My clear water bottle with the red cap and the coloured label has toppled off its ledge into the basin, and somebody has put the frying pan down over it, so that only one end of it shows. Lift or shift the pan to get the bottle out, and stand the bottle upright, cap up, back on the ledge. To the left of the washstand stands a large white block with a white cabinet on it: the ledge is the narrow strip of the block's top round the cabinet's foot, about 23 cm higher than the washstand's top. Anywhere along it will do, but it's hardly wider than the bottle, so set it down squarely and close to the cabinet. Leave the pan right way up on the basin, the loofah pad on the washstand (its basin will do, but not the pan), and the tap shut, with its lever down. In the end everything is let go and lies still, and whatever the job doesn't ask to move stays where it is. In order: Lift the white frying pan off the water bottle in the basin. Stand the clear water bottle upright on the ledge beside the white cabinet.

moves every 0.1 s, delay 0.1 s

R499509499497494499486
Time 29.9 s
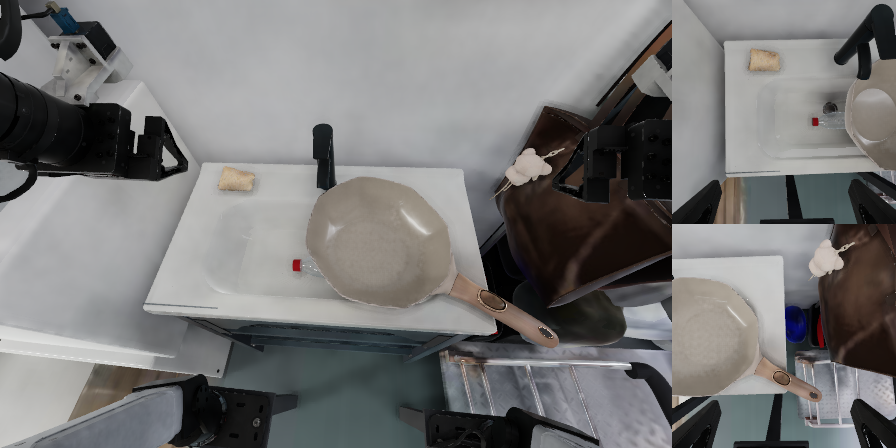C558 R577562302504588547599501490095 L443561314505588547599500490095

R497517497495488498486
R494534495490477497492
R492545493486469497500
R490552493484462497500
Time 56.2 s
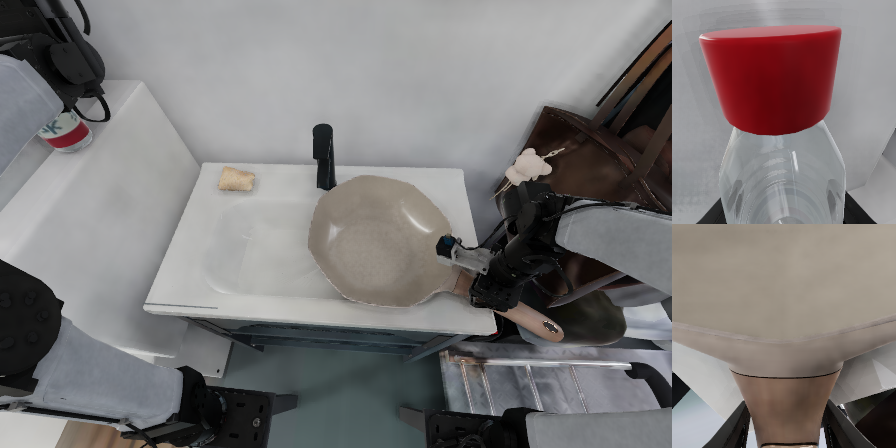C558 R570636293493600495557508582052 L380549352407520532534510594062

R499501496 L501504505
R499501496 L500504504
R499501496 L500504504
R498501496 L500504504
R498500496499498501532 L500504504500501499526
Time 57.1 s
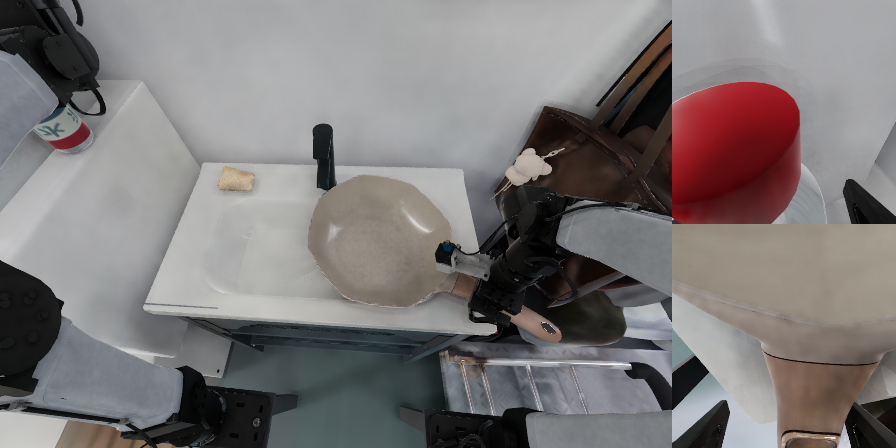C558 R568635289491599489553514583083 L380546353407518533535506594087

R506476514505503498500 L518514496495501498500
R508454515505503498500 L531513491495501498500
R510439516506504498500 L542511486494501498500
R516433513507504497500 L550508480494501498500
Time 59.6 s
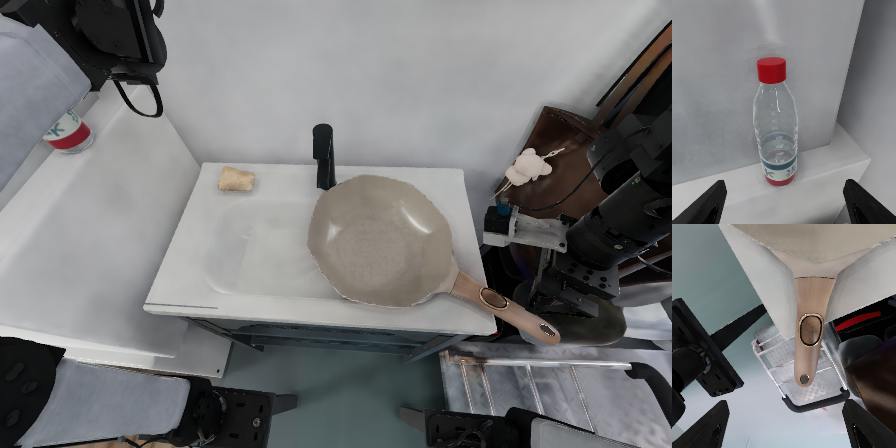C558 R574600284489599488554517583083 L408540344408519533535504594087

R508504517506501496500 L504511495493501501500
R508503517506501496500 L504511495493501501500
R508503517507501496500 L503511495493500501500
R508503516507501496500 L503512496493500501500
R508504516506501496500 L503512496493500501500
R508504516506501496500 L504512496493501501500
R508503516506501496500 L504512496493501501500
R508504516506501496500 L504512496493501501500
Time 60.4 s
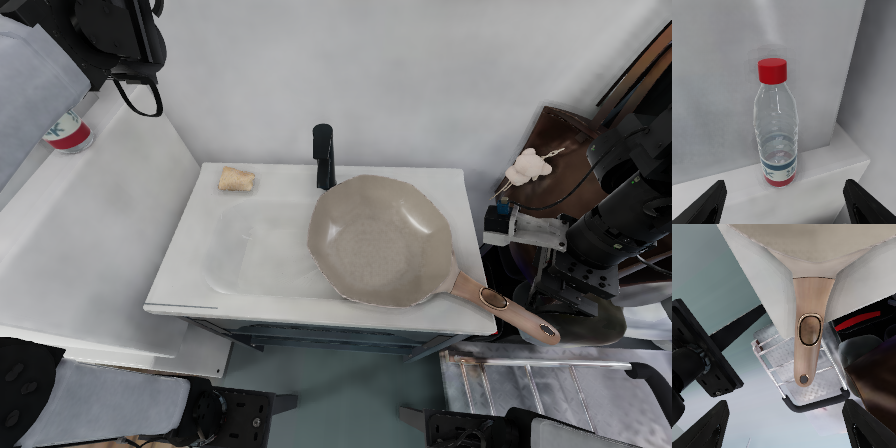C558 R574600285489599488554517583083 L408540344408519533534503594087

R508504516506501496500 L503513495492501501500
R508504516506501496500 L503513495492501501500
R508503516506501496500 L503512496493500500500
R508504516506501496500 L503511497493500500500
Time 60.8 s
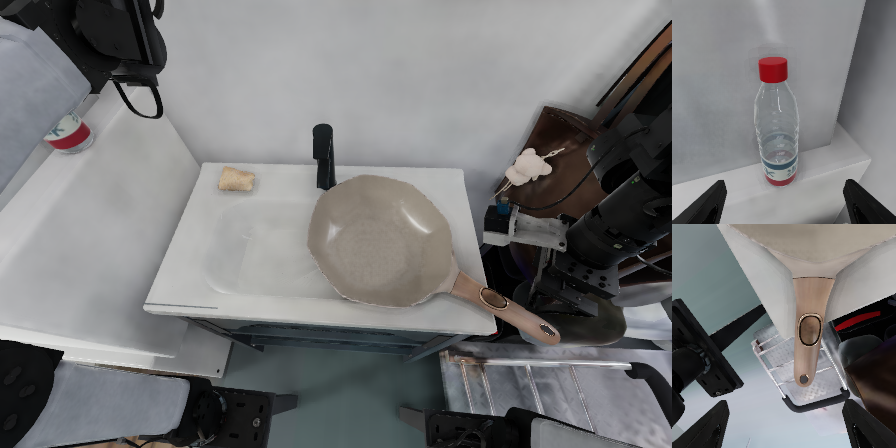C558 R574600285489599488554516583083 L408540343408519533534504594087

R507503514506501496500 L503510497493500500500
R506503513505501497500 L504509498494501500500
R506503512505501497500 L504508498495501500500
R505502512505501497500 L503508499496501500500
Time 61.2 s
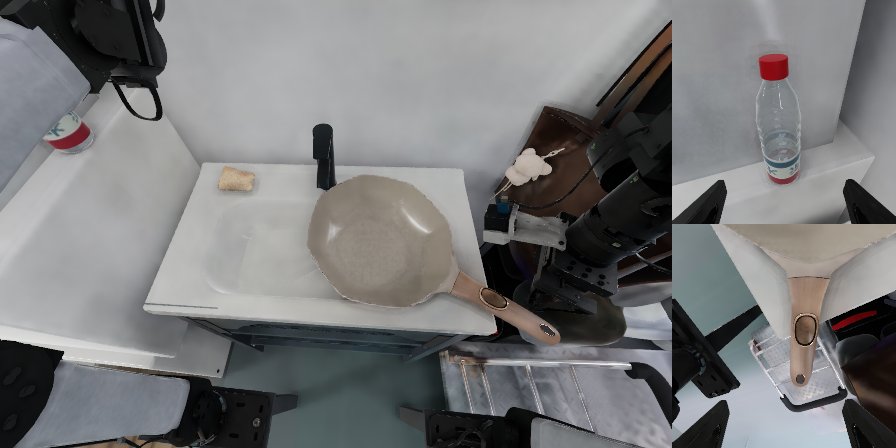C558 R574600286490599489554515583083 L408541343408520533534506594087

R505502512505501497500 L503508499496501500500
R505502512505501497500 L503508499496500500500
R505502512505501497500 L504508499496501500500
R505502512505501497500 L504508499496501500500
R504502510504501498500 L503508499496501500500
R504502508503500498500 L503508499496500500500
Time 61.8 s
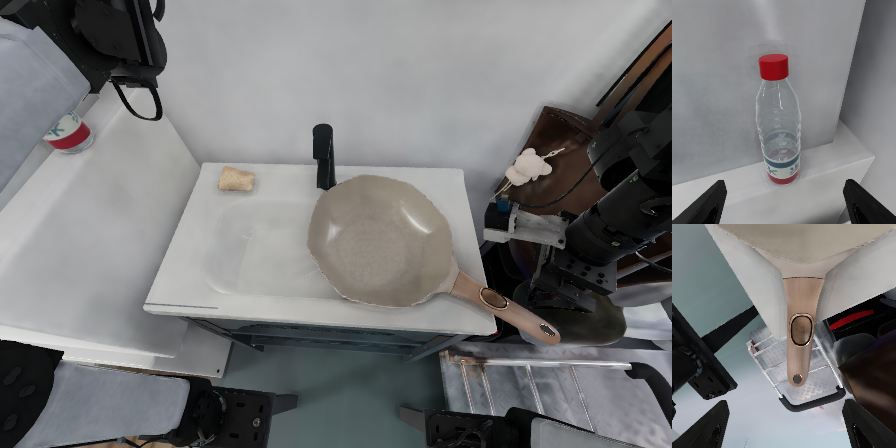C558 R575600287491599490555513583083 L408541343408520533534506594087

R503502508503500498500 L504508499496501500500
R503502508503500498500 L504508499496501500500
R503502508503500499500 L503508499496501500500
R503502507503500499500 L504508499496501500500
R503502507503500499500 L504508499496501500500
R503502507503500499500 L504508499496500500500
R503502507503500499500 L503508499496501500500
R503502507503500499500 L504508499496501500500
R502502506 L503508499496501500500
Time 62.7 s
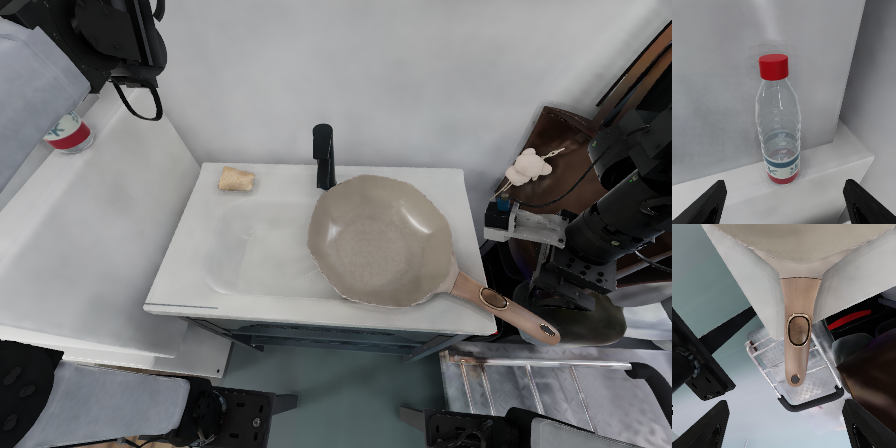C558 R575600287491599492555512583083 L408541343408520533534506594087

R502501504 L503508499496500500500
R501501502 L503508499496500500500
L503508499496500500500
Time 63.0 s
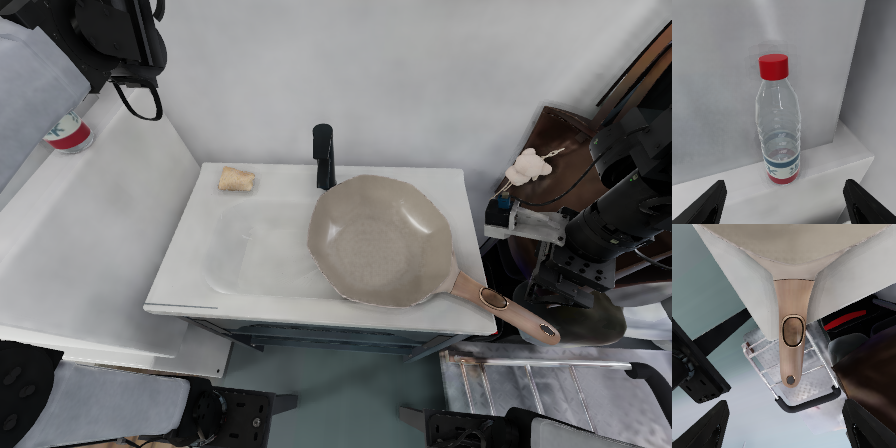C558 R576601288492599493555510583083 L408541343408520533534506594087

done
